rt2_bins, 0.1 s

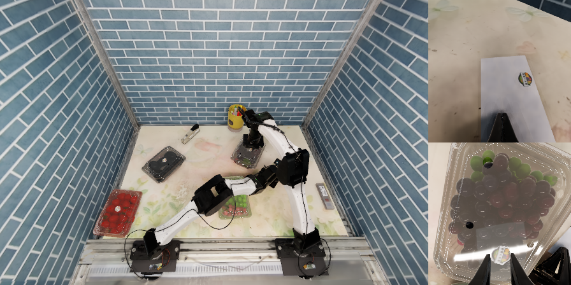R 454 -145 114, 10 -2 -99, -13 -99 1, 20. L 357 -275 14, 60 -60 -53, -69 -72 4, 0. Camera -123 68 874, 63 -2 -77, -1 -100 1

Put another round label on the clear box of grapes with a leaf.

0 128 128 128 128 128 128 210 128 128 128 128 128 128 255
